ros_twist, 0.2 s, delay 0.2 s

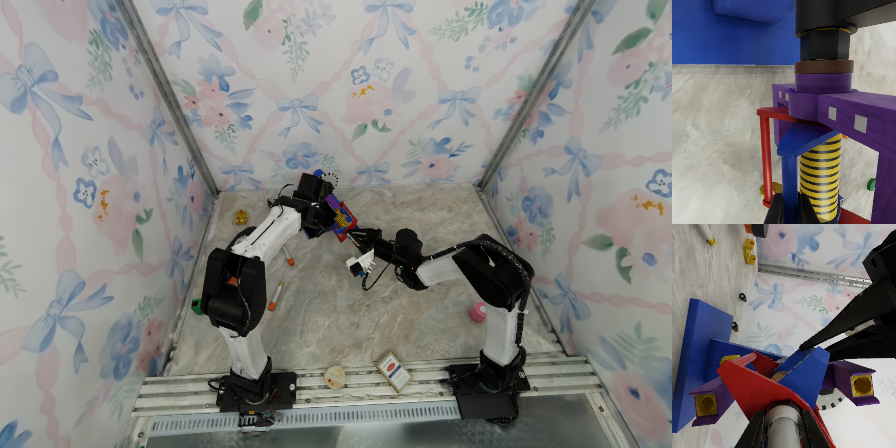R 396 33 149, 59 81 -6, -7 13 99, 21. L 425 103 172, 44 -41 -80, 37 -73 57, 8. Camera -123 113 859, 62 -3 -78, -5 -100 1

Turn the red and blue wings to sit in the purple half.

right_twist: {linear: {x: -0.003, y: 0.000, z: 0.000}, angular: {x: 0.00, y: 0.00, z: 0.00}}
right_gripper: {position: 0.000}
left_twist: {linear: {x: 0.000, y: 0.000, z: 0.000}, angular: {x: 0.04, y: -0.02, z: -0.01}}
left_gripper: {position: 0.005}
